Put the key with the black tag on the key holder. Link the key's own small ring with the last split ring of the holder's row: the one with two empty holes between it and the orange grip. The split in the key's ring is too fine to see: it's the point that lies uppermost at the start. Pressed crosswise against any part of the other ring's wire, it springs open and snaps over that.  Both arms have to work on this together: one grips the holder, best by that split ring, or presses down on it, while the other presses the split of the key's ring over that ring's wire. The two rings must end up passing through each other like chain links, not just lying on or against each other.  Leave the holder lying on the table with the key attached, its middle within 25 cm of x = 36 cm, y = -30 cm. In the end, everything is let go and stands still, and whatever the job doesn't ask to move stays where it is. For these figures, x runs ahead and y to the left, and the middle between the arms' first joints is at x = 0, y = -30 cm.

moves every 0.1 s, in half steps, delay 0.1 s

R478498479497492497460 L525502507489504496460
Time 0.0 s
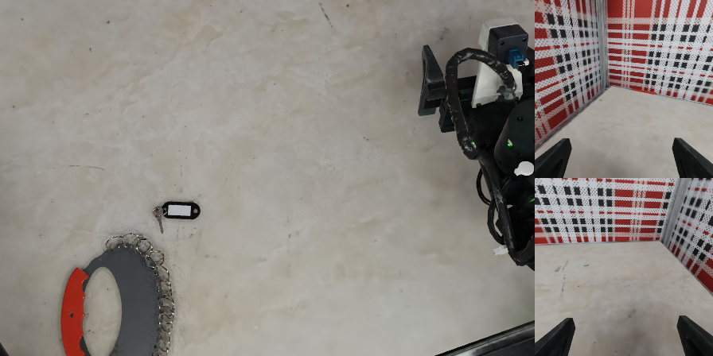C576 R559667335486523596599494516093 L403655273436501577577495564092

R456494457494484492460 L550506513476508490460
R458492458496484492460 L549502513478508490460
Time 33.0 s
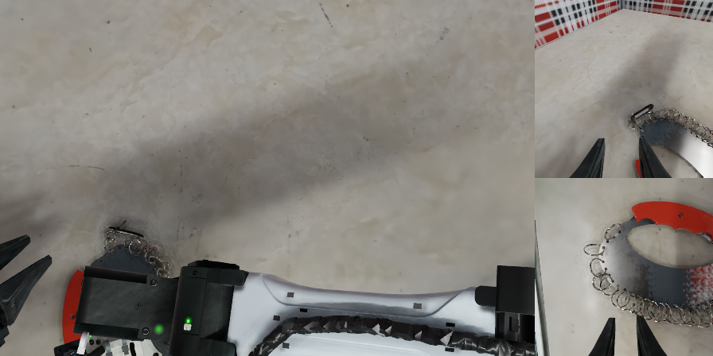C576 R470679248467593485469505595021 L437668273562538569575498434032

R461436508502498526500
R466450505501498522500
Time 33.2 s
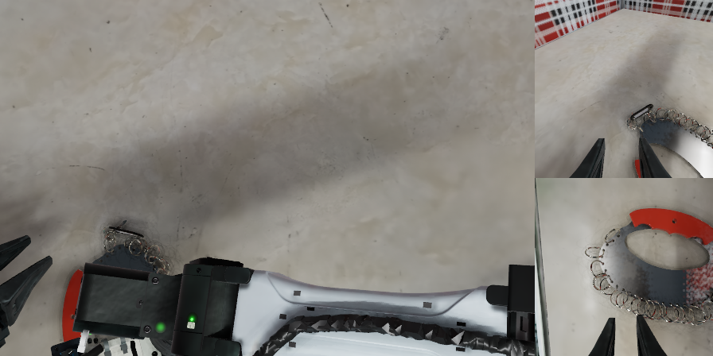C576 R469675248463592485469503595021 L437668273562538568575498433032

R474470502501498515500
R483486500501500509500
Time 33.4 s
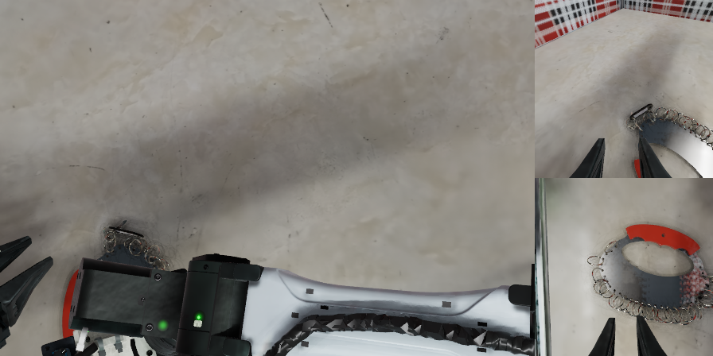C576 R467672249459590485468501595021 L437668273562538569575498434032

R489494500
R494496500
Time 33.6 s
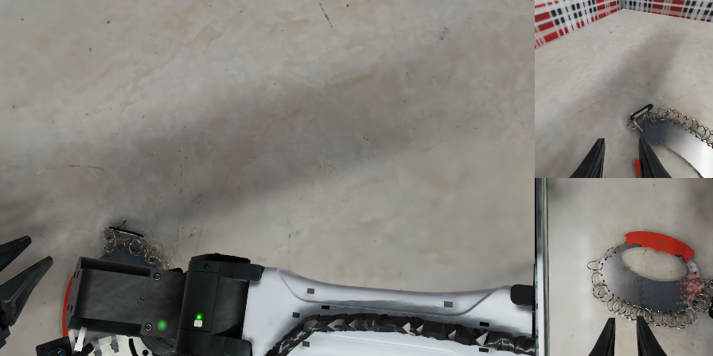C576 R466671249457589485468501595021 L437668273562538569575498434032

R497498501
R500500500
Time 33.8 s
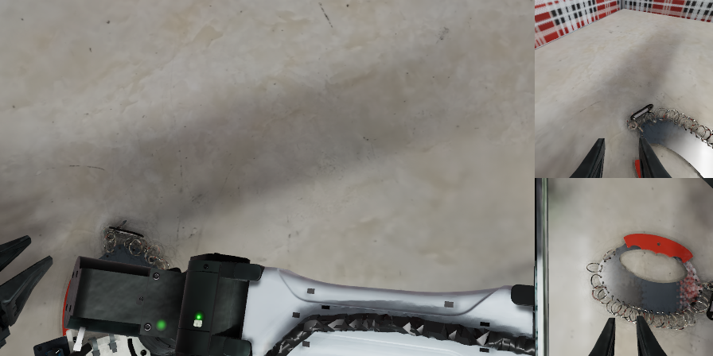C576 R465671249456589485468500595021 L437668273562538569575498434032

hold
hold
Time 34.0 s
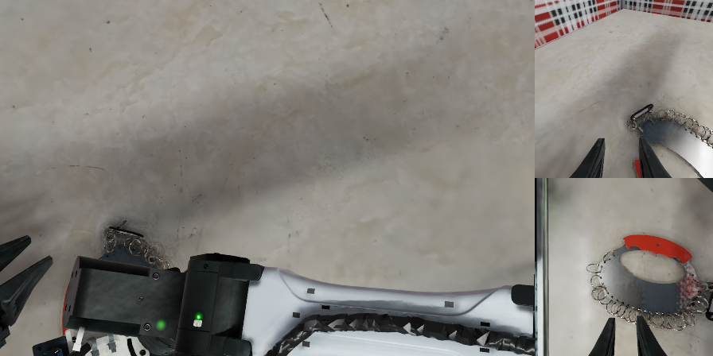C576 R465671249456589485468500595021 L437668273562538569575498434032

hold
hold
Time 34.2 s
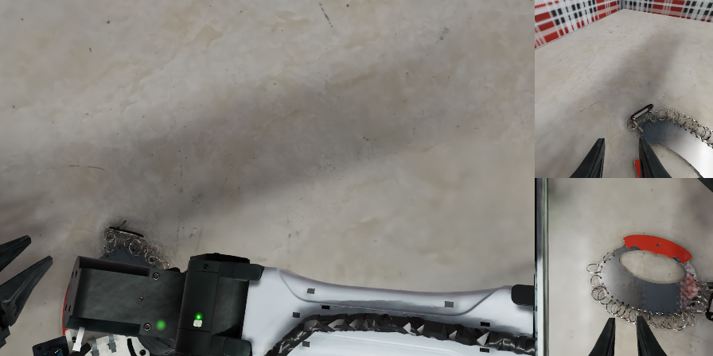C576 R465671249456589485468500595021 L437668273562538569575498434032

hold
hold
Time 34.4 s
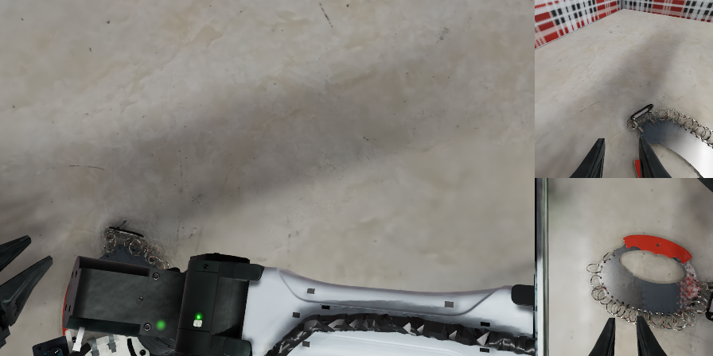C576 R465671249456589485468500595021 L437668273562538569575498434032

hold
hold
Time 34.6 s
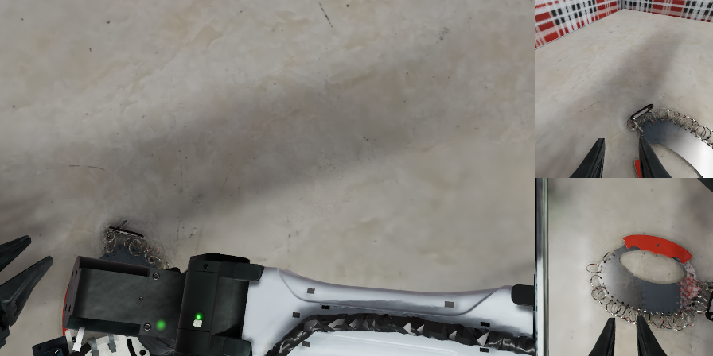C576 R465671249456589485468500595021 L437668273562538569575498434032

hold
hold
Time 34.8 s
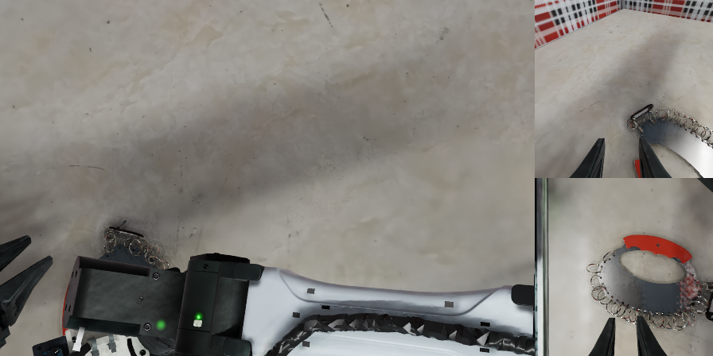C576 R465671249456589485468500595021 L437668273562538569575498434032

hold
hold
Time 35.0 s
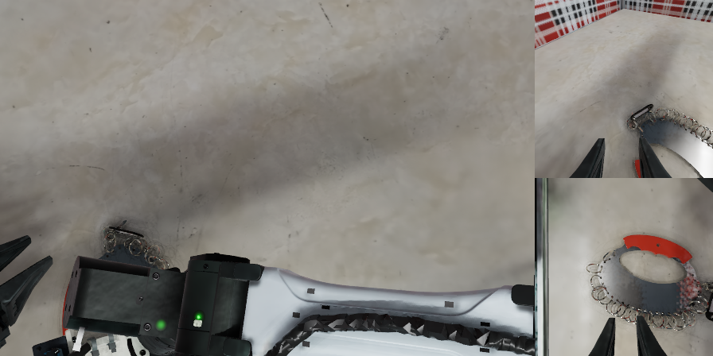C576 R465671249456589485468500595021 L437668273562538569575498434032

done
